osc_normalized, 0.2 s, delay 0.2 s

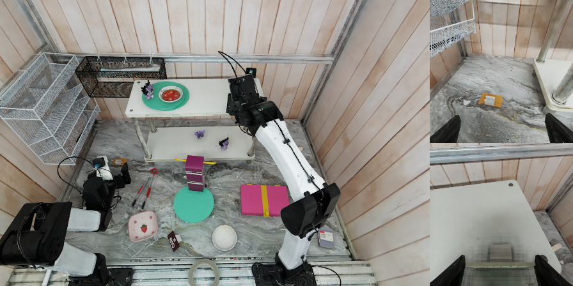R 475 -187 374, 85 -17 -51, -19 -98 1, 77. L 375 327 126, 97 11 -21, 13 -99 5, 93. Camera -118 -57 882, 63 -2 -78, -2 -100 1

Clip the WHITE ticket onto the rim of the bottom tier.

[0.002, 0.000, -0.003, -0.001, 0.001, 0.004, -0.36, 0.000, 0.000, 0.000, 0.000, 0.000, 0.000, -1.00]
